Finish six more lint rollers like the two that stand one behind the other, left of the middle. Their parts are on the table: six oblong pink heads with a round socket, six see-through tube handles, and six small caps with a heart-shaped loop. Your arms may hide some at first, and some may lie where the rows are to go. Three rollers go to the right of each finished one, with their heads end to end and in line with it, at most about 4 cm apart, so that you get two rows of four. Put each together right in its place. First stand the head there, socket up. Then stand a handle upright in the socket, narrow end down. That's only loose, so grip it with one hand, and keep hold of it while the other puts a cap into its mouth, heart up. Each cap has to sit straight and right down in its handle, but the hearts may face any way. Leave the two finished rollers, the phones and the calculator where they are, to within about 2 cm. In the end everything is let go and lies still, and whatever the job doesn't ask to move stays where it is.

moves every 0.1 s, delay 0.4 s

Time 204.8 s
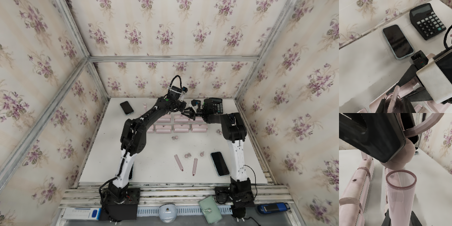C551 R523691412401511512512500599019 L525673412547568557579497439020

L501505501
L500505501
L500505501
L501504502
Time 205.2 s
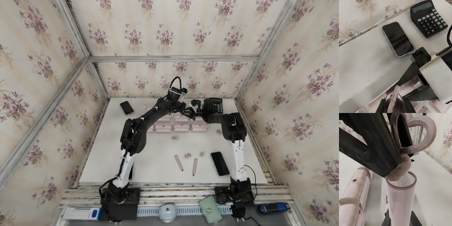C551 R523691412401511512512500599019 L524676412547568556579496439020

L501505502501500500500
L501505503
L502505503501500499500
L501504503502500499500
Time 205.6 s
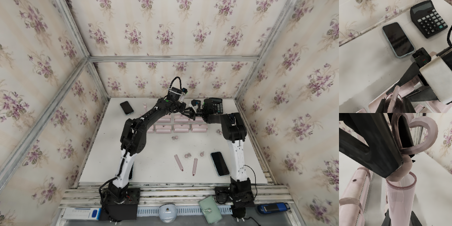C551 R523691412401511512512500599019 L525676412547568556579496439020

L501505503
L501504503502500499500
L500503502502500499500
L500502502
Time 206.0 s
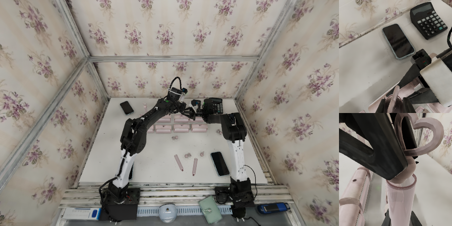C551 R523691412401511512512500599019 L525676413548567557579497439020

hold
L499501500505500498500
L499501500508500496500
L499501500512500493500
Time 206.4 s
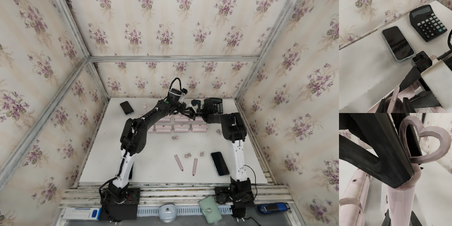C551 R523691412401511512512500599019 L526677413549565559579496438020

L498502500513500492500
L498501499514500491500
L498500500515499491500
L498500500514499492500
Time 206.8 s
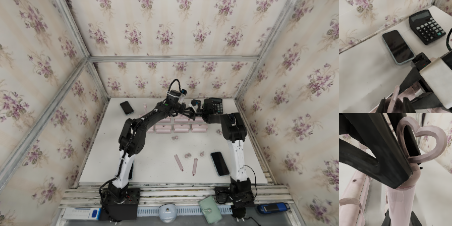C551 R523691412401511512512500599019 L526677413551559562578497438020

L499500500513499492500
L499500501509499495500
L499500501505499497500
hold
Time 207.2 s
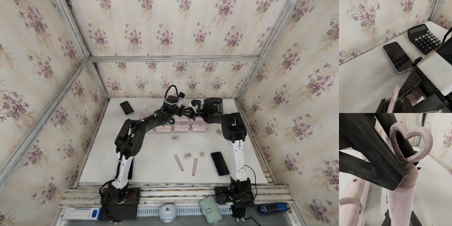C551 R523691412401511512512500599019 L525677413557544570578499437020

hold
hold
hold
hold
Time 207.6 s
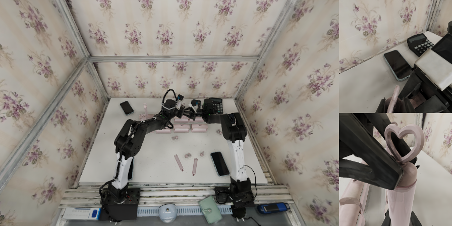C551 R523691412401511512512500599019 L525677412559534573578500437020

L500501501500500500531
L500501501500500500531
L500501501500500500519
hold
L499486499502500499500
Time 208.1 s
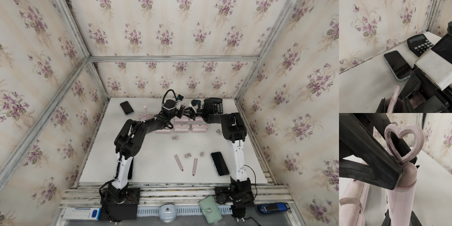C551 R523691412401511512512500599019 L525677412559534573578500437025

L499471497505500497500
L498467497505500497500
L498462496506500496500
L499460495506500496500
R500500501500500500540 L499461494506500496500
R499500501500500500540 L500463493506500497500
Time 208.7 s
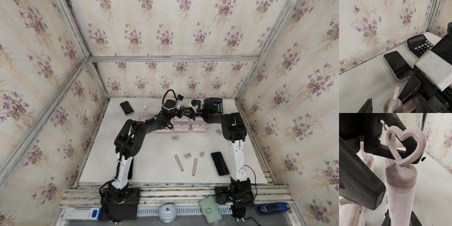C551 R523691412401511512512500599019 L525676412559533574578500437050

R499498502502500500538 L499465489500500498500
R499494503505500501516 L498466484494499500500
R500481504508500501509 L500473474485499503500
R501469504511500502500 L503477466479498504500
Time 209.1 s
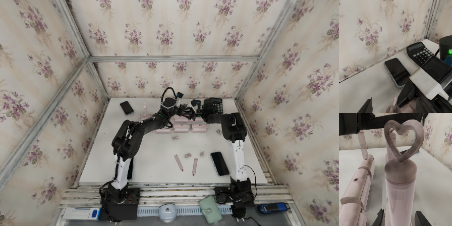C551 R523692411401512511512503599046 L525669412560528575578501437050

R501464504511500502500 L509486457476498505500
R500459503512500502500 L512499449474499506500
R499459503512500502500 L508507458478499505500
R506459502512500502500 L504512459478498506496
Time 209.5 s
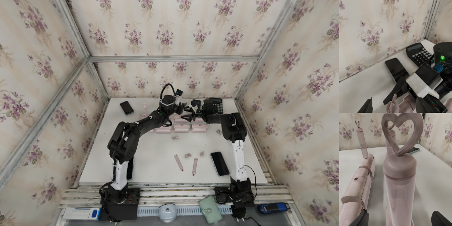C551 R523692411401512511512504599073 L523662409559533574579498438050

R512462501511500502500 L503510458478496507500
R512466500510499501500 L503502463482497505500
R517469498509499501500 L506499457482497505500
R520470496508498501500 L504502455481497506500
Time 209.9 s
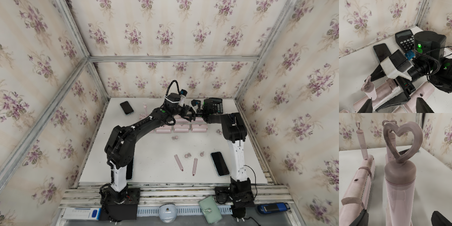C551 R523691411401512512512503599073 L527662397557550565578489439049

R516471494507497502500 L501501461483496506500
R521470493506498501500 L502504458483496507500
R526469491505499499500 L501509456481495508500
R524469491505499499500 L500510460483496508500
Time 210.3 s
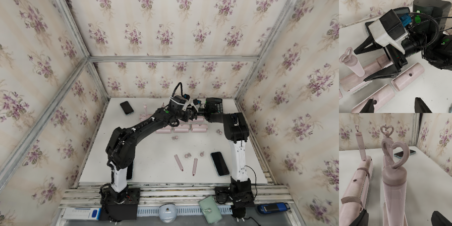C551 R527688412402512514514501599073 L530667386553565555580483443046

R525470490503502496495 L501514458482496509495
R525474487500505494495 L500521457480495511495
R520479486498505493500 L499522461482495511500
R520481487497507490495 L500528458481496513500
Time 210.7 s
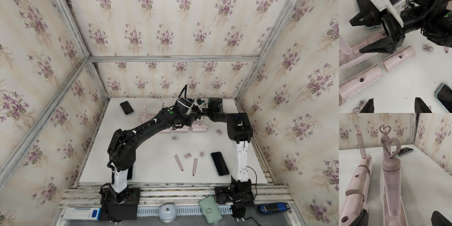C551 R534687412402514516517502599073 L532668375548575546582479448046

R521484489497509488495 L499532456480495515500
R519487488497508488500 L499529459481495514500
R520489488496508487495 L498530457481495515500
R521491488496508487495 L496532455481495516500
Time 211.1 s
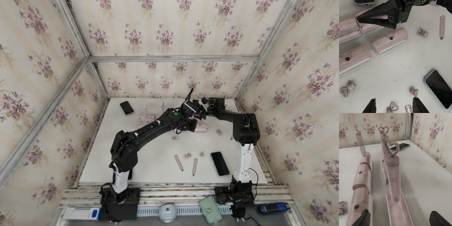C551 R541684409404520521522505597068 L535670365544583535585476452042

R520492487496508487500 L496530456482495516500
R521491487496507487495 L496533454482495516500
R521490487496507486495 L495534453482495517500
R521490488496506486500 L495535453482495517500
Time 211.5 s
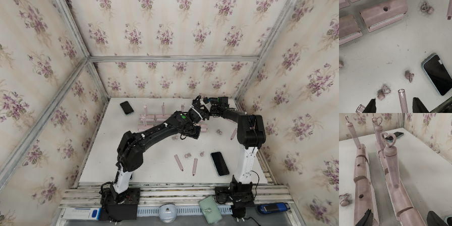C551 R547684407409533527531510594062 L537677354535591524588477458042

R523489488496506485495 L495536453482495517500
R524488488496506485495 L494537453483495518500
R524486490497506486500 L492534457484496517500
R527484490497506484495 L492534458485496517500
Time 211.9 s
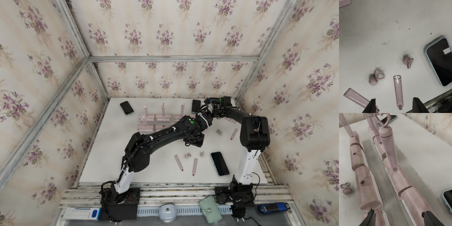C551 R552686403417547530540514590057 L539686344524596512591482464042

R531483489496506482495 L491534458485496517500
R534484488494506480493 L491531462487496516500
R537485486493507479495 L490528464488496516500
R537488483492507478500 L487518473491497513500
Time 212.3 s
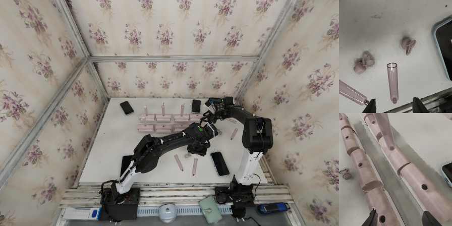C551 R559689399427562529548518586051 L542696333514599501594487468042

R537491481491506477500 L486509481493497511500
R537493482491506477500 L484503486494498510500
R537495483491506477500 L484503487495498510500
R535500484490505477500 L484503487495499510500
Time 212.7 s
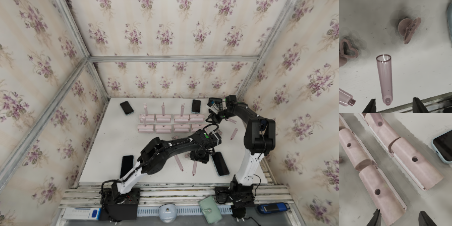C551 R568690396442577526558517580044 L544705325506600493595492471042

R533504485490505478500 L484504487495499510500
R530508488490505479500 L484504488495499509500
R526513489490505481500 L486503489496500508500
R522513491491505484500 L488502492497500506500
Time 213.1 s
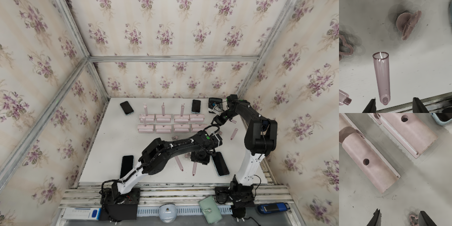C551 R577693391462591518566513574044 L544705324506600492596492472042

R518511493492505487500 L492501495498500504500
R514507496494504489500 L495500498
R510505497496503491500 L497500499
R507503498497502492500
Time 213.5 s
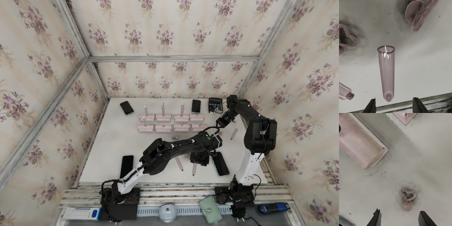C551 R586697387481598510571507570044 L542706322500599489596497473042

R504501499498501495500
R503502499497500495500
R502504498497500495500
R503504498496501495500
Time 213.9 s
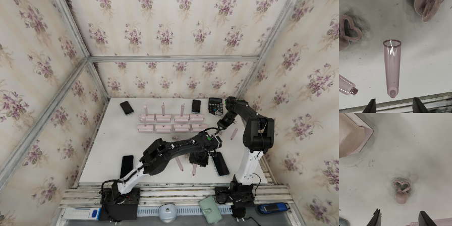C551 R591702385492600504575503566044 L540706321497599488596499473042

R502501499497501496500
R500499499498500497500
R499497500
R498495501
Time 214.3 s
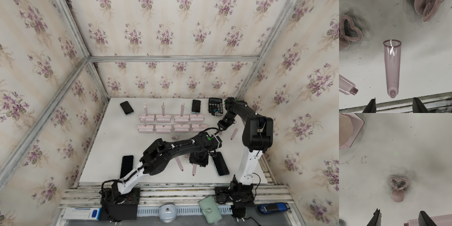C551 R593704385497600502576501565044 L540706321497599488596499473042

R497495501
R497495501
R497496501 L502499501
R498498500 L501499501
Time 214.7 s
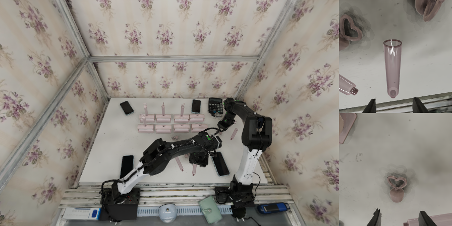C551 R594705384500600500577500564044 L540706321497599487596500473042

hold
hold
hold
hold
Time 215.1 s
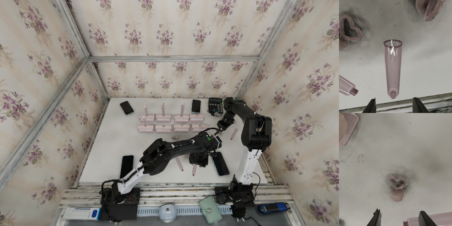C551 R593704385500600500576500565044 L540706321497599487596500473042

hold
L500508499
L499517498
R500509500 L499524497
R499518500 L502525498
R500527500 L506520499
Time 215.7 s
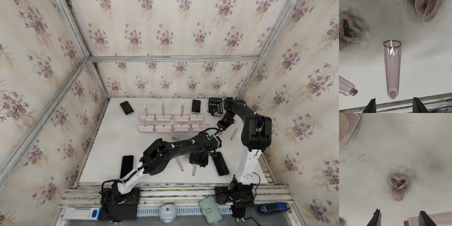C551 R593704385500600499576500565044 L540707321497599488596499473042

R500533498 L507517499
R500530499 L506511499501500499495
R500524501 L504508498500500499495
R500514502502500500495 L502506498500500500490
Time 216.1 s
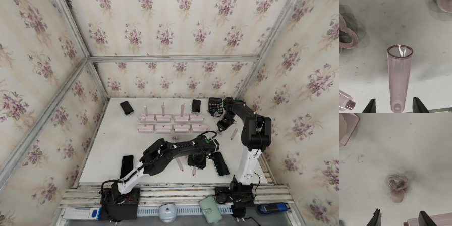C551 R593705385500600500576500565044 L538714320496599487596501473042

R500509501502500500495 L501506498500500501490
R500506499501500500490 L500505498499500501490
R500505498500500501490 L500505498499500501490
R500505497500500500493 L500505498499500501490
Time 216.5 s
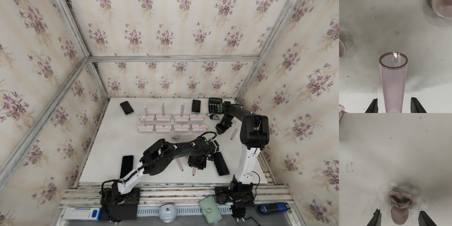C551 R593713384500600498576501565044 L539716321498599488596499473037

R500505497 L500505498500500501490
R500504497 L500505498500500501490
R500502499 L500505499500500501495
L500505499500500501495
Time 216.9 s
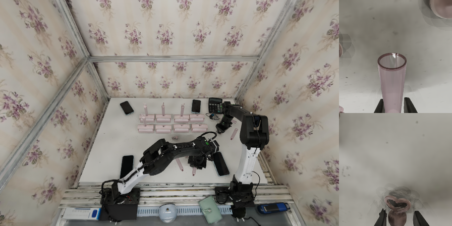C551 R593714385500600500576500565031 L540716321498599488596498473021

R500500500500500500495 L500505499500500501495
R500499499500500500495 L500504499500500501505
R500499499500500501490 L500504499
R500499499500500500490 L500504499
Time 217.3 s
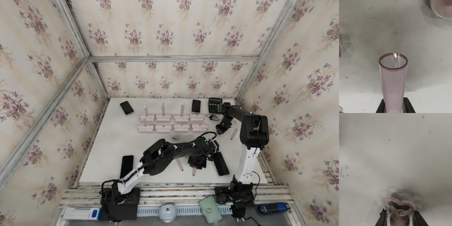C551 R593715385500600500576500565030 L540716320498599488596498473019

R500499500500500500490 L500504499
R500499500500500500490 L500504499
R500499500500500501495 L500504499
R500499500500500501495 L500504499
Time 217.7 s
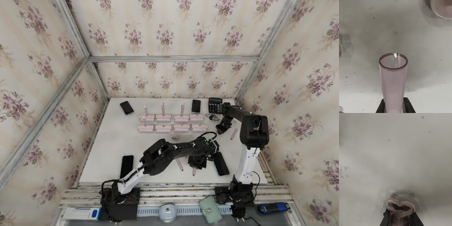C551 R593715385500600500576500565022 L540716320498599488596499473019

R500499500500500500495 L499504499
R500499500500500500505 L499504500
R501499500 L499489501
R502499500 L498474502
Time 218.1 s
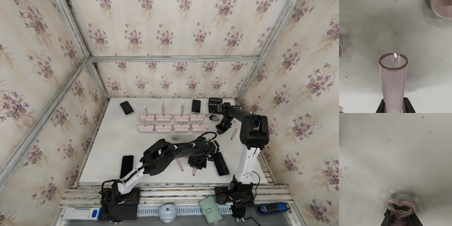C551 R593715385500600500576500565021 L540716320498599488596499474019

R502499500 L498468502
R502481500 L498457508505501498500
R501463500 L498450514511503496500
R501456500503501504500 L498450527515504494500
R500455501508502507500 L501445539519505491500
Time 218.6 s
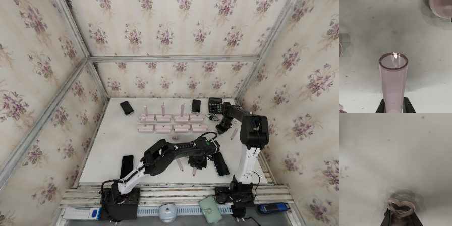C551 R593715385500600500576500565021 L540715320497599488596500473019

R499462498509502508500 L504443545519505489500
R498470495510502511500 L506445551520506489500
R495479492510502513500 L507449558521505489500
R493483493511501514500 L506452561521505489500
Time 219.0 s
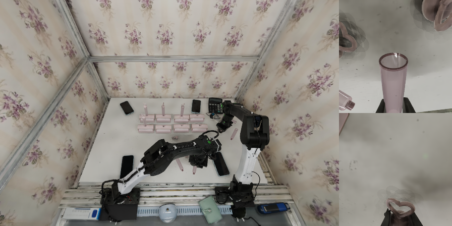C551 R592710385499600499576501565021 L540711322495600493596502472019

R491483498514501514500 L507453561521505489500
R489482502516501514500 L507454561522505489500
R489483502517501514500 L508454560522505489500
R487483504518501514500 L508455562523505489500
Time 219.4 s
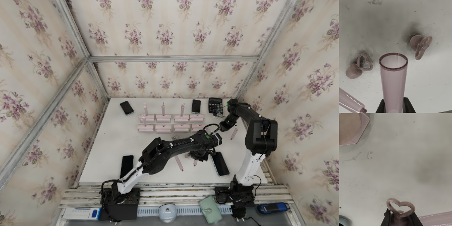C551 R592702381490599506579504562021 L542705333501600506594501467019

R485483505518501515500 L509454563523505489500
R483483507519501515500 L509454563523505489500
R481482509519501515500 L508453564524505489500
R479482509519501515500 L506454564524505490500
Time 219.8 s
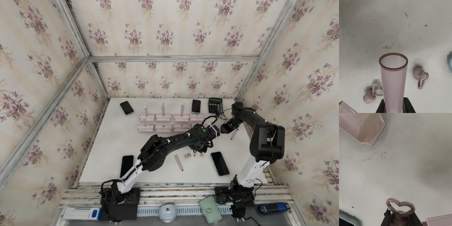C551 R590700377479596515580508560021 L543701346507598519593501463019

R477480511519501515500 L506454564524504490500
R476478511520501515500 L506453565524504490500
R476476512520501516500 L507452566525504490500
R476475512520501516500 L507453566525504490500
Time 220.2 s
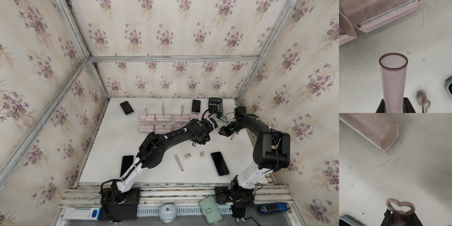C551 R586699374467591526579511560021 L545696360514593533591500459019

R475474513520501516500 L509454565525504490500
R473474512520500516500 L511453565525503490500
R472473511521500516500 L513450564526503490500
R472471511521500516500 L515449564526503490500
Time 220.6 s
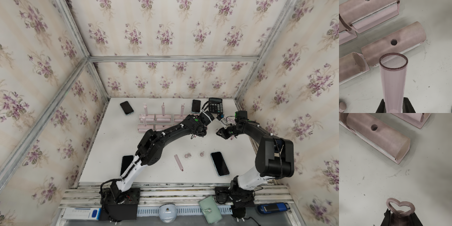C551 R581697373458582538579513560021 L547692374521587545589501455019

R472469512522500516500 L516448563527503490500
R473468514522499515500 L515448560526503490500
R471466514524499517500 L513454556526503490500
R471465514525499518500 L510457552526502490500
